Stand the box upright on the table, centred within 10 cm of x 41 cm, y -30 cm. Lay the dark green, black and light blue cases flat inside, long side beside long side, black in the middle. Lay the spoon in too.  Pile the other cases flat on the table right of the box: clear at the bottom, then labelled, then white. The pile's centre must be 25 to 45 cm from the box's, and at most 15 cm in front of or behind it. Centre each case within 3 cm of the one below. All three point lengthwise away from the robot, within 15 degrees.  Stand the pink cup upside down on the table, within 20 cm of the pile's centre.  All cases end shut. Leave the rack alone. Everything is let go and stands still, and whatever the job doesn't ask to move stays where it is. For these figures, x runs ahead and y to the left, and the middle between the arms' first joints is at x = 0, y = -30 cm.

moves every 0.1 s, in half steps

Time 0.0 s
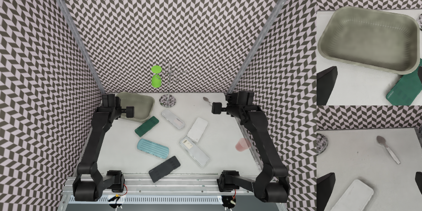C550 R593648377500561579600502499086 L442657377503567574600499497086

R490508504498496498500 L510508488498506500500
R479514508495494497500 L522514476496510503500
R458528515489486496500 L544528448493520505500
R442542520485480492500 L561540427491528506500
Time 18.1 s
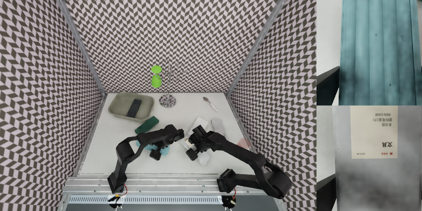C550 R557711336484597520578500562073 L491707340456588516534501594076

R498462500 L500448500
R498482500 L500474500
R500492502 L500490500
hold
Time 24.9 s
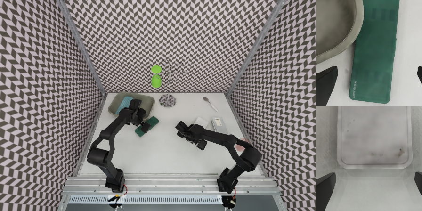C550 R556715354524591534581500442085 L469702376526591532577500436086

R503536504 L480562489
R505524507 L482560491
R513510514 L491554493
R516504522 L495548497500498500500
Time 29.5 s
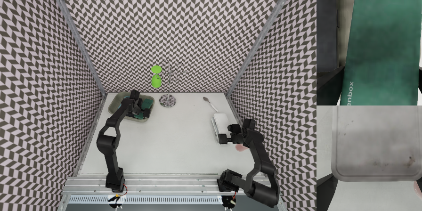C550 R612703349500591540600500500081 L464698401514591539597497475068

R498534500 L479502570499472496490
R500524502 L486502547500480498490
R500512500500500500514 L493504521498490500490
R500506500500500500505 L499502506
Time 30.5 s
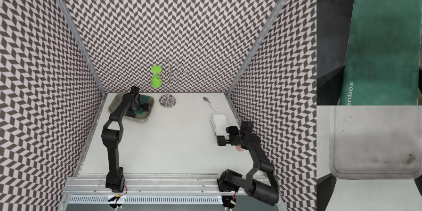C550 R611708348500591540600500500084 L461700409509591540599496487068

R502496473 L502518498
R500478462 L502526500
R501454469 L500532500
R503438483498498500500 L500536500
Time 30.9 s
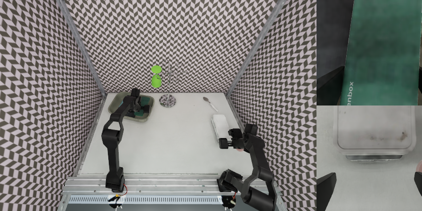C550 R612702342500592540600500500084 L462705408509591540599496486068

R520446497487482494500 L500536500
R534464498478468490500 L500534502
R555476501467452483500 L500532500
R565478501458442481500 L500528500
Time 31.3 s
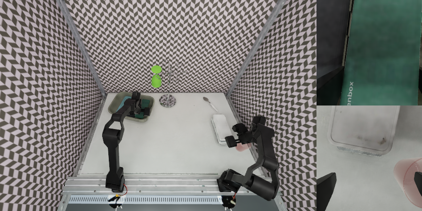C550 R620695342499597524597495525084 L462711408509591540599496486068

R571478502454436477500 L500524500
R571478502456436477500 L500520502
R567480501458440481500 L500518502
R563482500461446482500 L500520500
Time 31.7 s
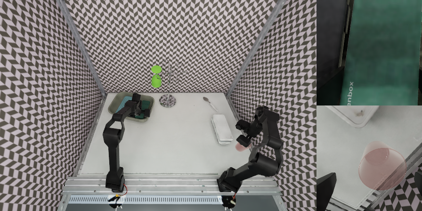C550 R633691342509599496576496565084 L462716408509591540599496486068

R545486501471462487500 L500518500
R531492501482474491500 L500514500
R512496502493488495500 L500508500500500500514
R504496501 L500506500500500500510
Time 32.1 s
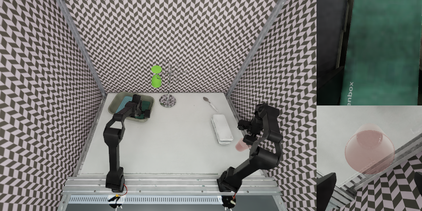C550 R638690343516598487564500577084 L462718408509591540599496486074

L500502500500500500509
hold
hold
hold
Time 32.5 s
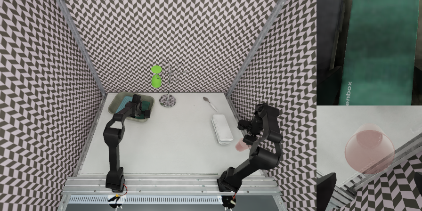C550 R639690343516598487564500577084 L462718408509591540599496486076

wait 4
R500506500 L502484498
R500508498 L504464499
R497516496 L500432498
R497522496 L498410498500502500500
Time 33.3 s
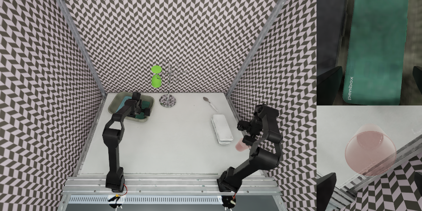C550 R638691342516598487564500577084 L462712408509591540599496486076

R495530497 L487426494499520506500
R497530496 L478454490500538514500
R497530496498500502500 L469480483498560523494
R498528498 L460486480498572527494
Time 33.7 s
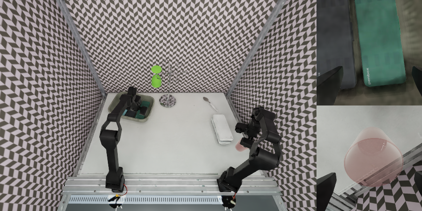C550 R638697342516598487564500577084 L457700406512593536590505457070

R500530498 L456490477499578529492
R498532498 L454492477499580529500
R500530498 L456492477497580531492
R500528500 L456492479497580531500
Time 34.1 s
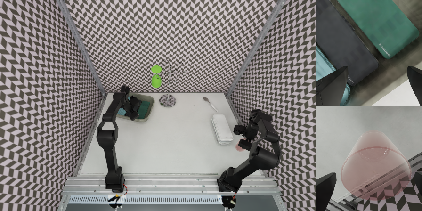C550 R638703341516598486564500577084 L448698402512595528551518416061

R500528500 L454492477497578531493
R500526500 L456492477499578529500
R500520498 L458492479498574527493
R500512500 L460492480498570527500
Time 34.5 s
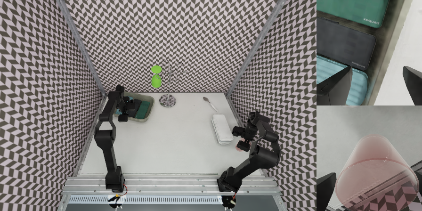C550 R638707341516598486564500577084 L439697397508597521496522402052

R502506500 L471492487499550520500
R500504500 L480496491498534512500
L491498497499516506500
hold
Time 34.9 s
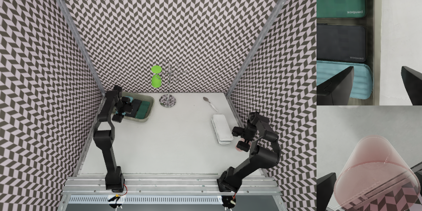C550 R638708342516598486564500577084 L436696396505598519474520406051

R500500498500500500477
R500500498500500500477
R500500500500500500488
R500502500500500500494
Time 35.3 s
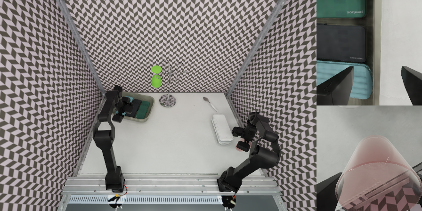C550 R638708341516598486564500577068 L436696396505598519474520405051

R500500500500500500494
R500500498500500500494
R500488502500500500504
R500476500
R498444502510500509500
R498424500517500519500
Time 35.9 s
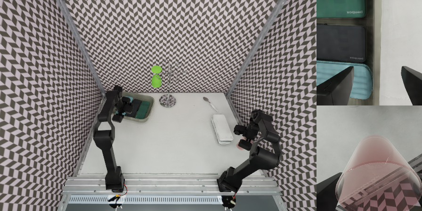C550 R638701342512599490565500576068 L436696396505598519474520405051

R498412502520500525500
R496414503520500525500
R496436501517500519500
R498456500513500514500
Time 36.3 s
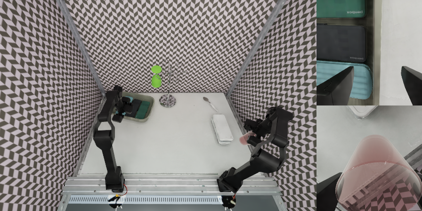C550 R637686342496600503565500576068 L436696396505598519474520405051

R500480500505498505500
R500494500
hold
hold
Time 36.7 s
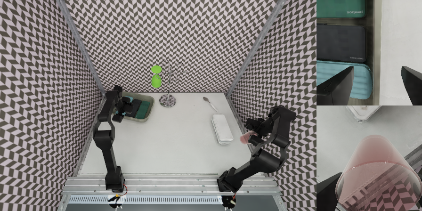C550 R637685342495600504564500577068 L436696396505598519474520405051

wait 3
R490496512506506497500
R478494524513508492500
R451494545524518488500
R433492560536524486500
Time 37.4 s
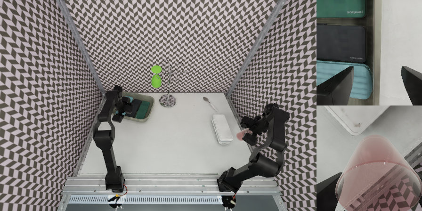C550 R630684348502599516569487571068 L436696396505598519474520405051

R415498563544530497500
R406504558547528504500
R400510547552528520500
R395516538554526530500
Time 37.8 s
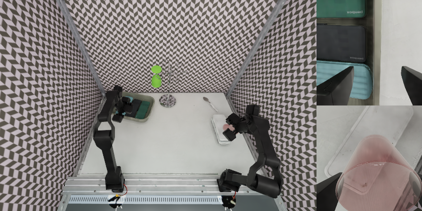C550 R614684358505590542581472551068 L436696396505598519474520405051

R394520532555524537500
R394520530555522539500
R395520530555522539500
R394518530555522539500
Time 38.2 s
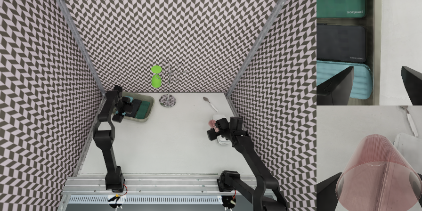C550 R590689365493564576595482525068 L436696396505598519474520405051

R399520527553522538500
R403520524553522538500
R428532518539516528500
R453544510526512520500
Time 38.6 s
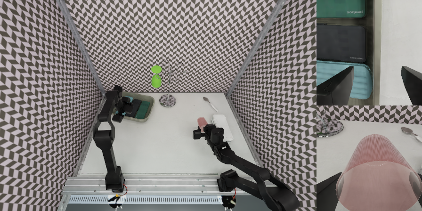C550 R574693369493537593600497509068 L436696396505598519474520405051

R481562505512506508500
R492572501505502503500
R502568500
R500558500
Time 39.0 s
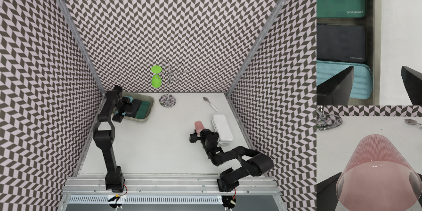C550 R571708370494532595600500506068 L436696396505598519474520405051

R500544500
R498532498
R500516500500500500518
R500506500500500500518
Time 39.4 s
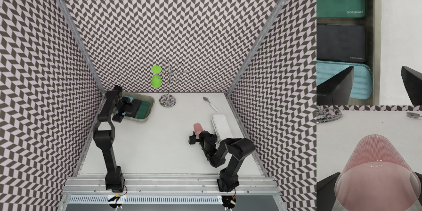C550 R571713370494532595600500506081 L436696396505598519474520405051

R500502500500500500512
hold
hold
hold
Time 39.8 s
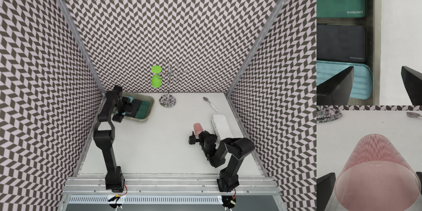C550 R571713370494532595600500506086 L436696396505598519474520405051

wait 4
R500502502482500499500
R501502504465500498500
R499508506436500494500
R497504509418500496500
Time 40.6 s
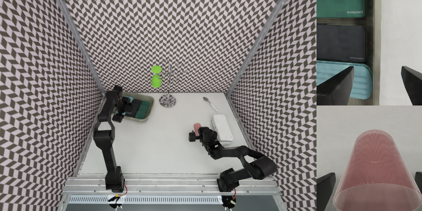C550 R571714371495559580600499506086 L436696396505598519474520405051

R499502506408498495500
R499500506408500495500
R499500506408500493500
R499500506410500493500
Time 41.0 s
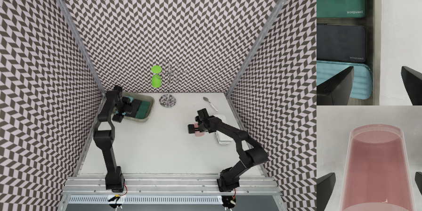C550 R571714373499596528600499506086 L436696396505598519474520405051

R499502506410500495500
R499500506408498495500
R499498506428500496500
R500498502447500497500
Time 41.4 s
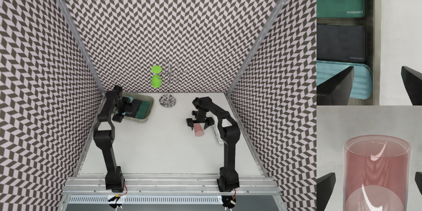C550 R571715373502597476600500507086 L436696396505598519474520405051

R499500504475500498500
R500500502492500499500
R500502502500500500467
R500502500500500500467
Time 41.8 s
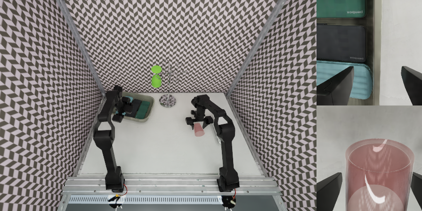C550 R571715375502594466600500507066 L436696396505598519474520405051

R500500498500500500481
R500500500500500500492
R500502500500500500492
R500500500500500500492
R500490500504500499490
